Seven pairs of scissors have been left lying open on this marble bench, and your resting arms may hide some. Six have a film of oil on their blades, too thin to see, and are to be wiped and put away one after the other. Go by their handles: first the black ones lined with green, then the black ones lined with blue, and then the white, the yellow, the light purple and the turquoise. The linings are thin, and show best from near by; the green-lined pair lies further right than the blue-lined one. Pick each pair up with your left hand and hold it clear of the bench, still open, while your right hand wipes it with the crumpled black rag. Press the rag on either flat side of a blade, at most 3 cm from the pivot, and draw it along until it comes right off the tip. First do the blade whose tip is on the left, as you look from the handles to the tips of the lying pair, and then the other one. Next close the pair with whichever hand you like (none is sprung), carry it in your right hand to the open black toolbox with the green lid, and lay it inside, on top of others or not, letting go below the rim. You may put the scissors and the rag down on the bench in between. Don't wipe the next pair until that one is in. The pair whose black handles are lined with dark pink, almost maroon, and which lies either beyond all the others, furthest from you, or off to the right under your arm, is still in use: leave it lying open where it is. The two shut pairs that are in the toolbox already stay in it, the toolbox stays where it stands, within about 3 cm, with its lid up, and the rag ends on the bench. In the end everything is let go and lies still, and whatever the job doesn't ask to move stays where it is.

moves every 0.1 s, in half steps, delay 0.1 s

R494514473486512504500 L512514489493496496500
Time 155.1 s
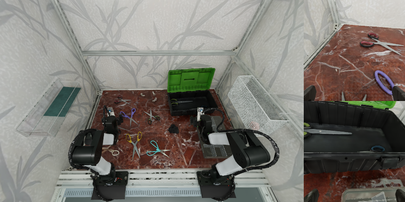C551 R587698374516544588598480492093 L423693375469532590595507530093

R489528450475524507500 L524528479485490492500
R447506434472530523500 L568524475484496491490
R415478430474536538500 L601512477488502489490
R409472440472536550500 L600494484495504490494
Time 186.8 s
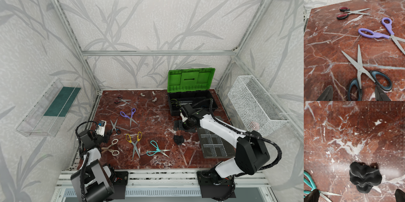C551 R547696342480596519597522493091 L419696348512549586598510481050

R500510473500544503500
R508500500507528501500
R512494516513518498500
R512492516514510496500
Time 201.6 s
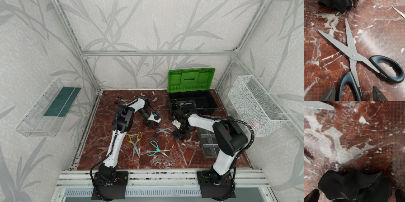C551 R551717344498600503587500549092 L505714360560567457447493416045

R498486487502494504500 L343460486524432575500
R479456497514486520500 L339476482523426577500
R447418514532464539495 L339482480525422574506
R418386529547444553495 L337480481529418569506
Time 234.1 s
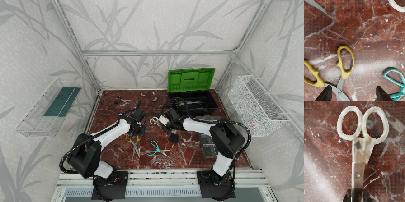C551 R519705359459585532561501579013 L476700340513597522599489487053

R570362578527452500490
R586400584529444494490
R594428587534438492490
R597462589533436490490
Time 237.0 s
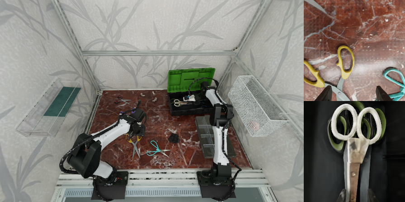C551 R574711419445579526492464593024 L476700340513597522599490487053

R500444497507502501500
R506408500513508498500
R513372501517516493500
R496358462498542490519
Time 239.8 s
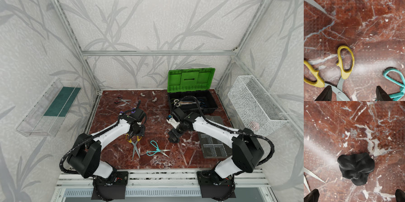C551 R539697339483597517578503562092 L476700340513597522599490487053

hold
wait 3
R499522507497502495500 L496518507490494505500
R496542513495504490500 L492538515482490508500
R496576510486504482500 L490564526474486514500
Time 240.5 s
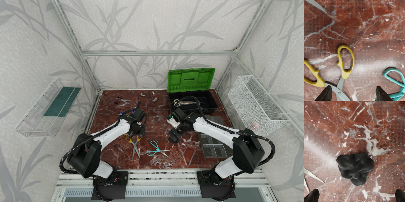C551 R539698340484597518578501562092 L476701340512597521599490488053

R498596506480504477500 L489582533468484517500
R497588500479502479500 L493576526474490514500
R494570500482500484500 L497564519479494511500
R493546502487500491500 L498548511485496508500
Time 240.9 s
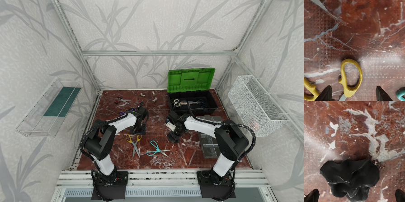C551 R540713339496600507579499561092 L474712344503600507600497495053

R493538502488500492500 L501542511488498508500
R496530499490500494500 L498536506489498506500
R497524497490500494500 L497534500490498505500
R498522493491500495500 L494530498490498505500
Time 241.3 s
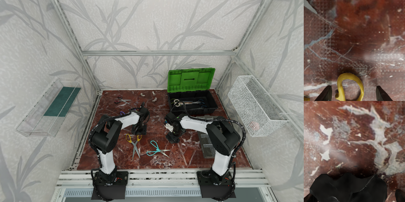C551 R540717340500600502579499561092 L475718345500600501600500495053

R501526490490500494500 L493530496490498505500
R501526490491500495460 L493526496493498505460
R501526490491500495460 L494526495493498505460
R505524494494500492460 L493526493493500505465
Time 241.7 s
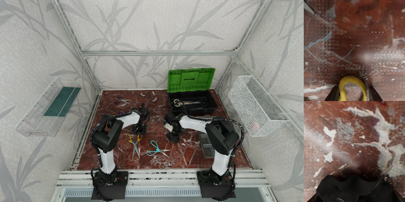C551 R539718340499600501579500561077 L475718346500600501600500495034

R505524494494500492460 L493526493492500503469
R505524494495500493460 L494526492492500503469
R507524495495500493490 L494526492492498503469
R495496503504502504490 L491496489499496501490
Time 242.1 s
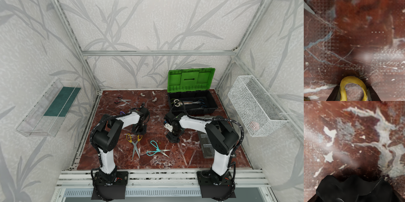C551 R539718340499600500579500561077 L475718346500600500600500495032

R482468514515504516490 L489468488504492498490
R467428522535506536490 L495436490507482495490
R453388525548508554490 L501408499510472495490
R453366514562510572490 L529406531497448503490
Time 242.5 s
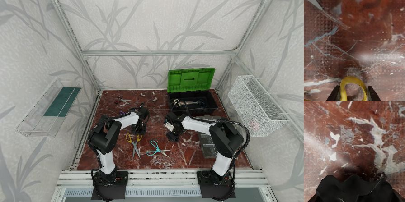C551 R538713341491599510580501560077 L474714345501600503600499499032

R449366503571510582490 L555420562484428509490
R458378492576512589490 L572442588475416516490
R460376499582514594490 L573468581469414520490
R458368505584514601490 L564484570477432514490
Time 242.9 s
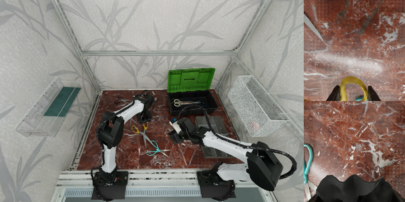C551 R536697337460580544581509558077 L487701362502600504595497531032

R453354504584512607490 L559484569490452505490
R456388498563502583490 L529488528495470503490
R463422491546496560490 L505492497492484503490
R472434502532496539490 L490500472488492508490
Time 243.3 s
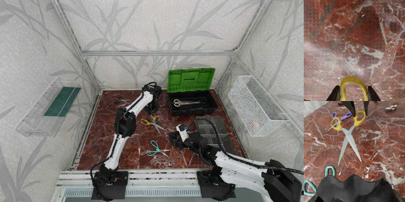C551 R532690333437544564576521561077 L497699377502600504585496552032

R479442505521498527490 L492502476489496506490
R484444512517500520490 L495502482493498505490
R486454509512500516490 L496500486495498503490
R488462508511500515490 L499502489
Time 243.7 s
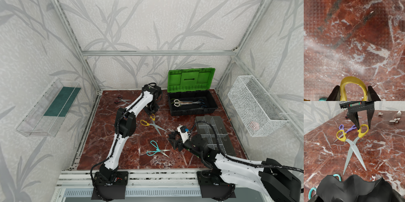C551 R531687333433534566574523564077 L496699375500600501584500554032

R489466506509500514490 L500502492
R492472506508500509490 L501500496
R495480503505500507490
R497488503
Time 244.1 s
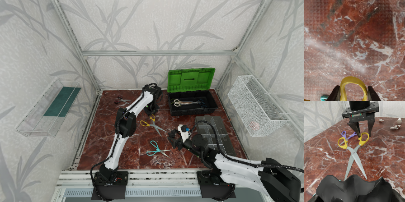C551 R530683333431528567573524565077 L496698374499600499584501555032

R497492503
R499496501 L499504501
hold
hold
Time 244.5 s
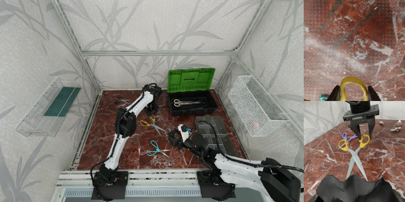C551 R529682333431526567572524565077 L496698374499600499584501555032

hold
R480500520496500496490
R461502538492500491490
R444500554492502491490
R440506559492502491490
R442506559494502492490
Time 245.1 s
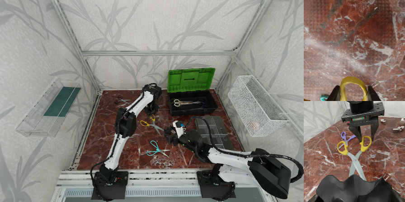C551 R522683340432532566573524564077 L496698374499600499584501555032

R441500560496502496490
R441500560
R445504558497502497490
R445514558497502495490
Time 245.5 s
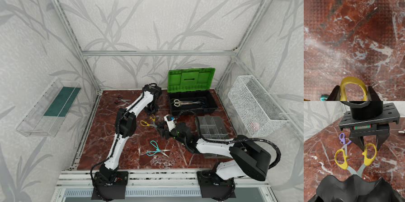C551 R512684349433536565574523563077 L496698374499600499584501555032

R445520558497502495490
R463522542497502495490
R486536522494500492490
R502546507492500491490
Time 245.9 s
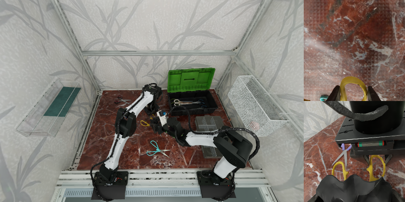C551 R503686358434537565575523563077 L496699374499600499584501555032

R515538498492502491490
R526528491494502492490
R539520484497502492490
R550520474498500490490
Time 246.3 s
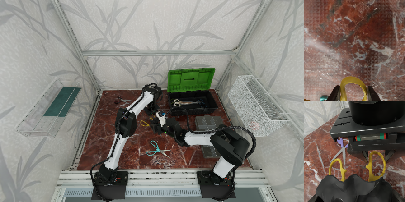C551 R503689358435539565575523562077 L496699374499600499584501555032

R556518470501500487490
R558516468501500487490
R558514468502500489490
R559514470501500490490
